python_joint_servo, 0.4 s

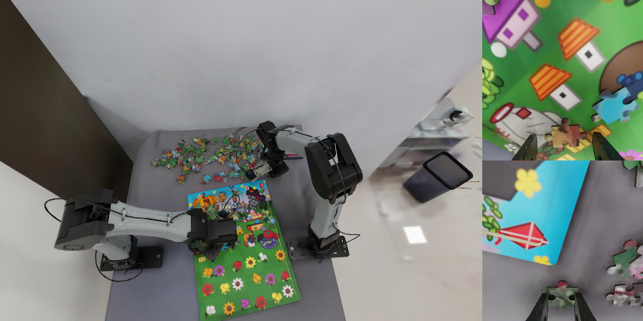R joints 23 104 64 -49 0 -92, 288 -189 13, 0 0 -100, 90 43 0, 25. L joints -87 92 51 -48 0 -54, 16 56 16, 0 0 -100, -54 -84 0, 51. Camera -163 -49 876, 51 -2 -86, -5 -100 -1
right.servo_j([0.400, 1.822, 1.116, -0.861, 0.003, -1.614])
right.gripper.move(0.025)
left.servo_j([-1.512, 1.612, 0.882, -0.837, 0.001, -0.938])
left.gripper.move(0.051)

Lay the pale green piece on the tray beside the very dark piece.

right.servo_j([0.404, 1.765, 1.201, -0.932, 0.002, -1.609])
right.gripper.move(0.021)
left.servo_j([-1.489, 1.569, 0.997, -0.921, 0.006, -0.901])
left.gripper.move(0.052)
